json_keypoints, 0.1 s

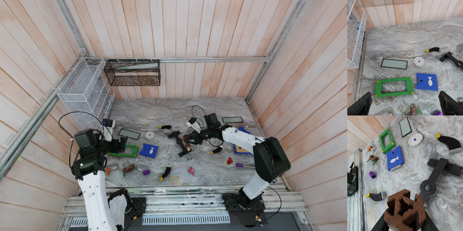R 314 -30 123, 7 82 -56, 79 -39 -47, 40. L 248 327 275, 81 -14 -58, -18 -98 -1, 92. Camera -117 59 880, 63 -1 -78, -2 -100 0
{"right": {"points": [305.0, -129.3, 190.9, 290.5, -18.7, 137.5, 337.4, -42.3, 109.3]}, "left": {"points": [151.7, 344.0, 343.8, 238.3, 271.7, 274.4, 258.4, 382.1, 275.1]}}

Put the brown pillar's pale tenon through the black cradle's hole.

{"right": {"points": [322.4, -122.0, 187.8, 311.1, -7.9, 145.7, 353.8, -17.8, 132.4]}, "left": {"points": [151.8, 344.1, 343.8, 238.4, 271.8, 274.4, 258.5, 382.2, 275.1]}}
